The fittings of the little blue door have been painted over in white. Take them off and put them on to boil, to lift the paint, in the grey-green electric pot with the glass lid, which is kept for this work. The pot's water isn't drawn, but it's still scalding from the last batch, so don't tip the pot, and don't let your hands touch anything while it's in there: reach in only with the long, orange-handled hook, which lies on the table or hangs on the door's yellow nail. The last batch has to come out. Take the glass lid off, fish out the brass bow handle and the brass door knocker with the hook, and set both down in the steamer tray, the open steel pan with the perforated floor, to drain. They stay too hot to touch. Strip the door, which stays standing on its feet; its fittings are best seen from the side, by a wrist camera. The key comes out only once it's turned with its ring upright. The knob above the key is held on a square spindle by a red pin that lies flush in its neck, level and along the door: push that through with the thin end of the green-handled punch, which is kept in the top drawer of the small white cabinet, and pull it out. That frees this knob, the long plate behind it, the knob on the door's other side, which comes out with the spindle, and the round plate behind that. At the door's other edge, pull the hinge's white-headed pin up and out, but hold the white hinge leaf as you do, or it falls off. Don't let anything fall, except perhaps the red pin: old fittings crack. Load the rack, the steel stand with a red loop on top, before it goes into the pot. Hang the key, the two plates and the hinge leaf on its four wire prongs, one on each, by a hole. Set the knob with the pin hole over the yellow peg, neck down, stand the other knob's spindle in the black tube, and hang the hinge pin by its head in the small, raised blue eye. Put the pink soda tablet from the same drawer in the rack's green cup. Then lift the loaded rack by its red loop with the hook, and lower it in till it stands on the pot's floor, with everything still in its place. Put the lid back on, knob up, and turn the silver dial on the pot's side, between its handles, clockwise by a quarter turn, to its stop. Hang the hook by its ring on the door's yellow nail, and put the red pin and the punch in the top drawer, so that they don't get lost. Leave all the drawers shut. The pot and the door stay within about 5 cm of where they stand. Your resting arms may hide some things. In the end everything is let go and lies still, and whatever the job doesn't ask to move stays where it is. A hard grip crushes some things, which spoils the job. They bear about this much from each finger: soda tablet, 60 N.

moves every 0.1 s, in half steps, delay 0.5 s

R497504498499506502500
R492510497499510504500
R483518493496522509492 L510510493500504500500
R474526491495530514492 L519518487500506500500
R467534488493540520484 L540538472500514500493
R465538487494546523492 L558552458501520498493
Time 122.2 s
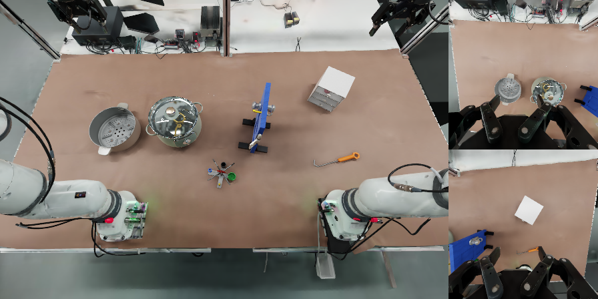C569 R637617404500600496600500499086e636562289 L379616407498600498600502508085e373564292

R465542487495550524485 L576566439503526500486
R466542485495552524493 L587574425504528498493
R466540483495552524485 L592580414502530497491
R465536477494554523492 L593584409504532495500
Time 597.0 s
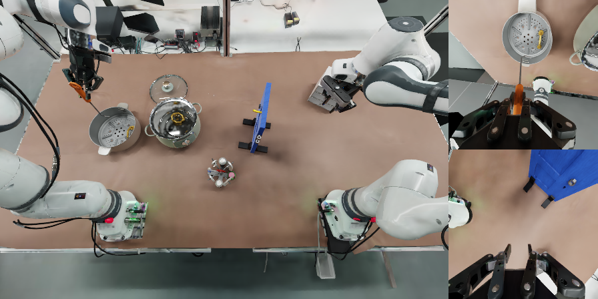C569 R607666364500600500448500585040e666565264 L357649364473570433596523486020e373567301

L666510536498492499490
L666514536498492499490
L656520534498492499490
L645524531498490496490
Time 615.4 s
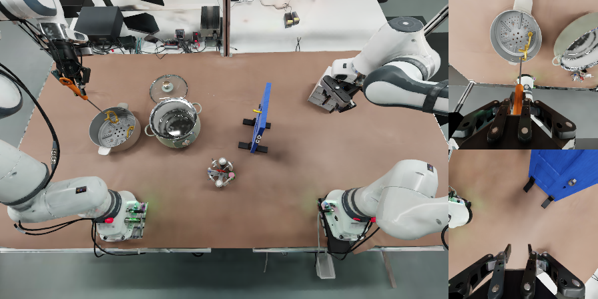C569 R607666364500600500448500585040e666565264 L352651366509570429599500513020e364571307

L468556489505510504490
L465544490502510504490
L463534490502510504490
L461528492505510504490
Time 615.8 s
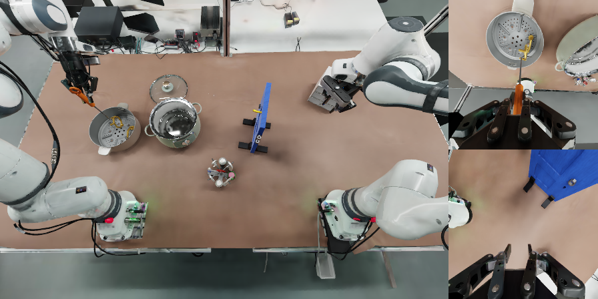C569 R607666364500600500448500585040e666565264 L352662366509571430599500513020e364572308

L457524494505510504490
L456520493505510504490
L450516491505510504490
L445514490505510504490
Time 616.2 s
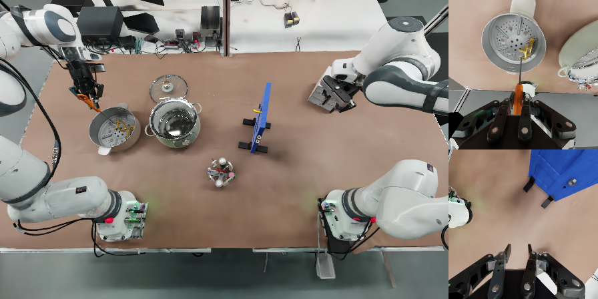C569 R607666364500600500448500585040e666565264 L352671365509570429599499512020e363573310

L443512491505512504490
L443512491505512504490
L444514492503512502490
L445516490503512502490
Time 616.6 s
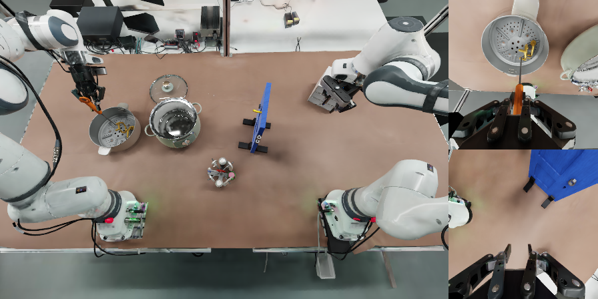C569 R607666364500600500448500585040e666565264 L350675365509570430599500513020e362574311

L449520492505512504490
L450522494504512505490
L453524493504512508490
L456526493503512510490
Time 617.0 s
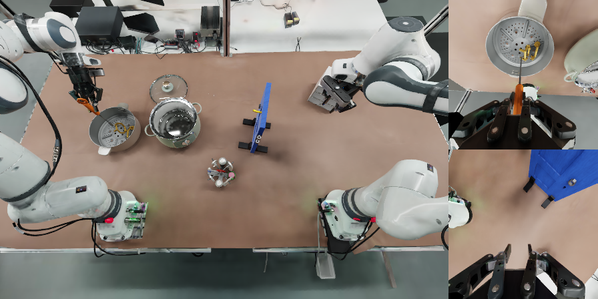C569 R607666364500600500448500585040e666565264 L346677365509571430599500513020e361574311

L464526491503510512490
L471526492503510517490
L479524492502510521490
L485522494502510524490
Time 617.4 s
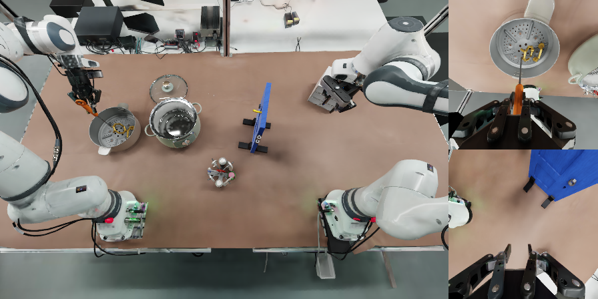C569 R607666364500600500448500585040e666565264 L343679365508571430599501513020e361575312

L486516495502510518490
L486512495503510517490
L484512495503510517490
L484512495503510517490
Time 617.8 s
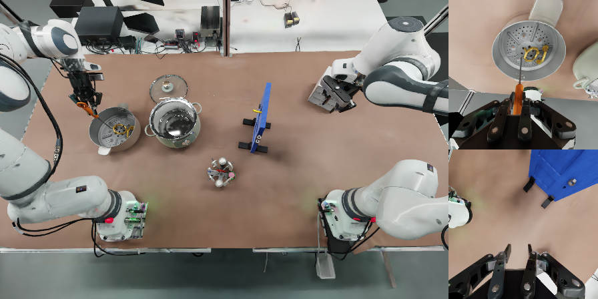C569 R607666364500600500448500585040e666565264 L341684364505571429599505512020e360576314

L485514497503510517490
L485514497503510517490
L485514497503510517490
L481510496502510514490
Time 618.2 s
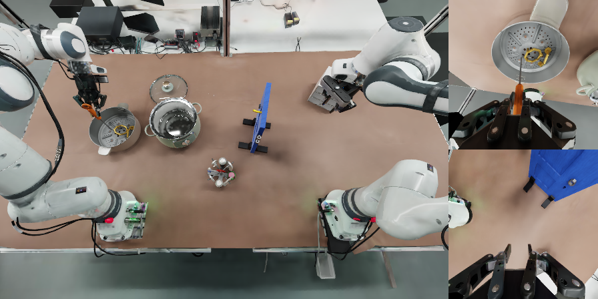C569 R607666364500600500448500585040e666565264 L343686364500570429599512512020e362577315

L478506496505510511490
L475502497504510508490
L475500497504510508490
L474498496504510508490
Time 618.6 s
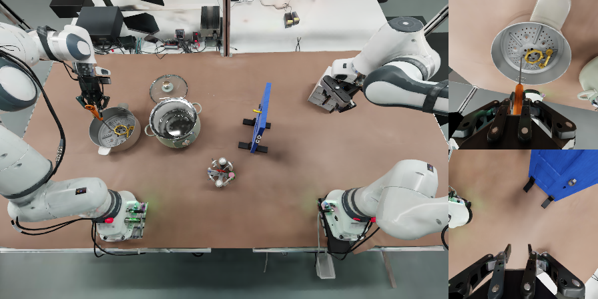C569 R607666364500600500448500585040e666565264 L344688364497570428598517512020e363577315

L475498497504510508490
L475498497504510508490
L475498497504510508490
L475498497504510508490
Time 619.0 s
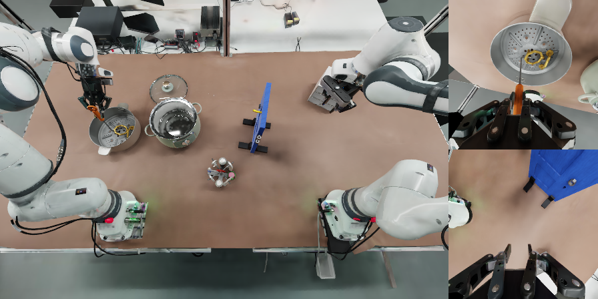C569 R607666364500600500448500585040e666565264 L345689364495569428598519512020e363578316

L475498497504510508490
L482498494504508505490
L489496495503504502490
L495494494
L496492495
L496492495
L496492495
L496494495
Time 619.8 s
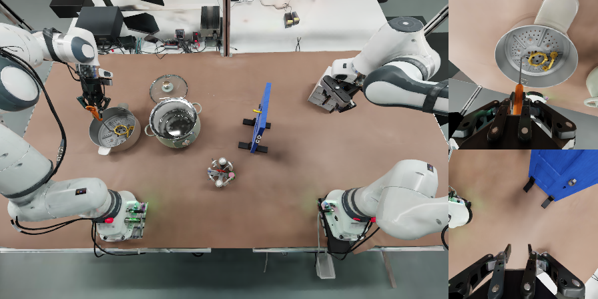C569 R607666364500600500448500585040e666565264 L342690364491570429597522509020e364577316

L497494498
L497496498
L497498498
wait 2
L488500499
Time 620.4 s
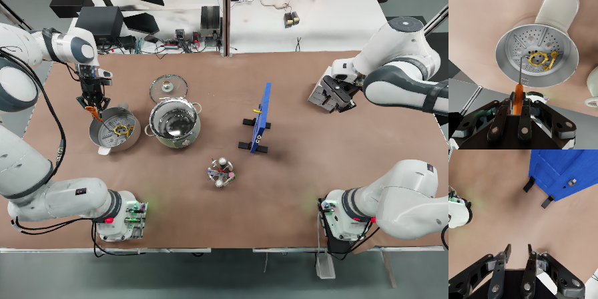C569 R607666364500600500448500585040e666565264 L342690364490570429597522509020e364577315

L480498498
L472498497
L467498498
L464500499
L464500499
L464500499
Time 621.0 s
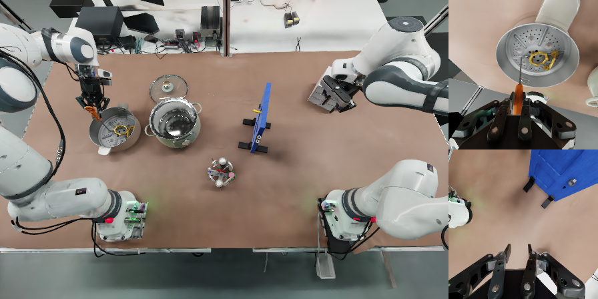C569 R607666364500600500448500585040e666565264 L342689364490570430597522508020e364576314

L464500499
L470492501
L474484501
L482472504
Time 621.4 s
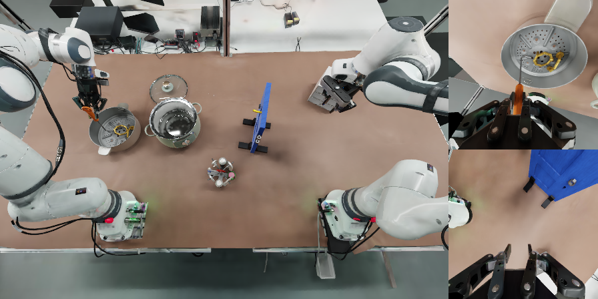C569 R607666364500600500448500585040e666565264 L338689363489570430597524509020e363576314

L486460505
L489454505
L490450503
L492462501
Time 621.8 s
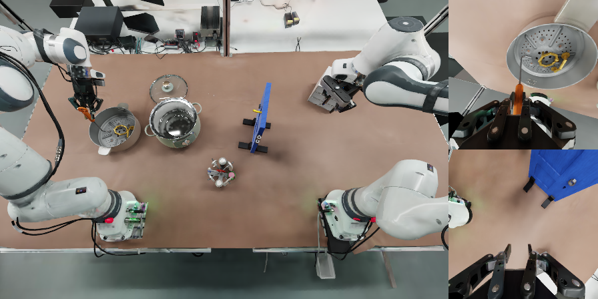C569 R607666364500600500448500585040e666565264 L334689363490570430597524509020e362576314

L492476501496502495490
L492486501496502495490
L493492500495502496490
L493492500495502496490
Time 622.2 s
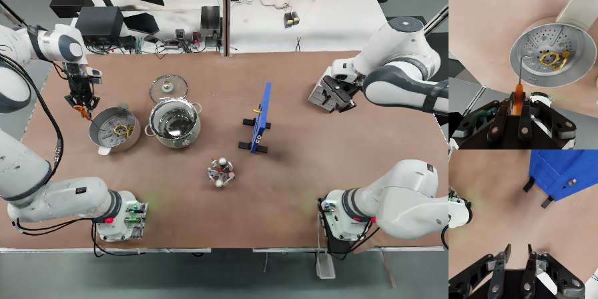C569 R607666364500600500448500585040e666565264 L332685363489571431597524509020e362575312

L494492501495502496490
L494494501496502495490
L494494501496502495490
L494494501496502495490
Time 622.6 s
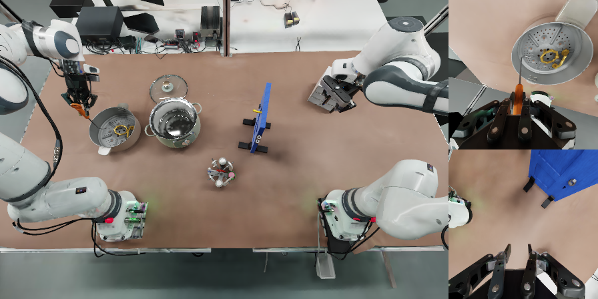C569 R607666364500600500448500585040e666565264 L332682363489572431597524509020e362574311

L494494501496502495490
L494494501495502496490
L494494501
L495496504
L496498505
L496498505
L496498505
L496498505
L496500505
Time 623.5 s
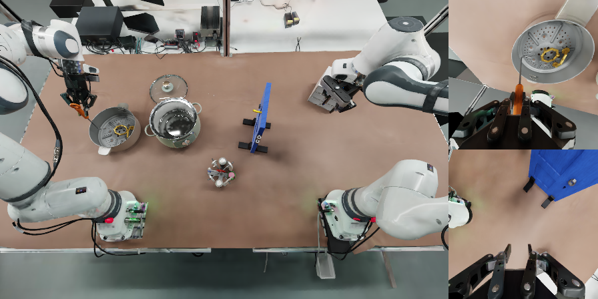C569 R607666364500600500448500585040e666565264 L332681362489571430597523508020e362574311

L496502505
L498504503
L498506503
L499504502
hold
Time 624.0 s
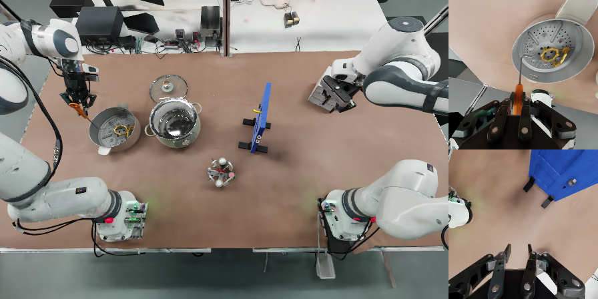C569 R607666364500600500448500585040e666565264 L332681363489571430597522508020e362574311

hold
hold
hold
L500484500
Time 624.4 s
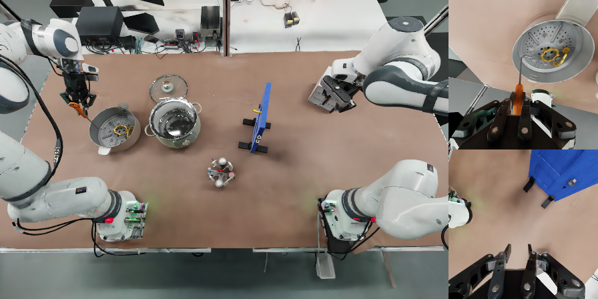C569 R607666364500600500448500585040e666565264 L331681363490570430597522508020e362575312

L501468498
L500436500
L503408500
L514390498
L525384496
L553406492506500499490
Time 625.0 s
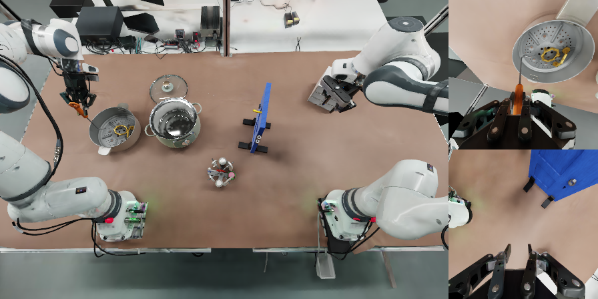C569 R607666364500600500448500585040e666565264 L331681363490570429597522508020e362575312

L578434487
L597456486504498498490
L611470484501494498490
L616476480503490500490
